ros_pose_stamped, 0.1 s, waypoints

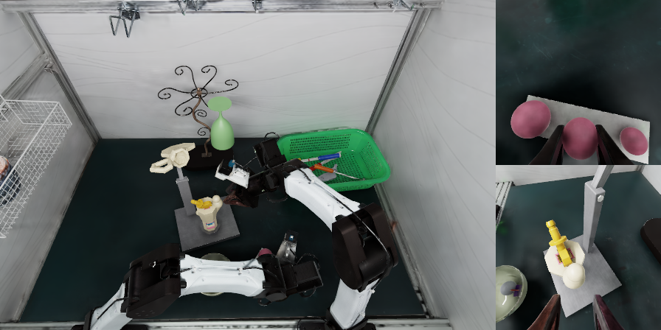R 334 -12 185, 9 78 -62, 99 -13 -3, 35. L 182 -170 50, 60 -19 -78, -33 -94 -3, 35. Camera -140 -65 878, 65 0 -76, -1 -100 0
right_pose: {position: {x: 0.3344, y: -0.0121, z: 0.1849}, orientation: {x: -0.681, y: -0.587, z: -0.320, w: 0.298}}
right_gripper: {position: 0.0347}
left_pose: {position: {x: 0.1824, y: -0.1699, z: 0.0505}, orientation: {x: 0.928, y: -0.164, z: 0.331, w: 0.043}}
left_gripper: {position: 0.0348}

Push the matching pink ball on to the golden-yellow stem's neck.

right_pose: {position: {x: 0.3334, y: -0.0119, z: 0.1847}, orientation: {x: -0.681, y: -0.587, z: -0.320, w: 0.300}}
right_gripper: {position: 0.0344}
left_pose: {position: {x: 0.1833, y: -0.1726, z: 0.0737}, orientation: {x: 0.927, y: -0.158, z: 0.336, w: 0.063}}
left_gripper: {position: 0.0000}
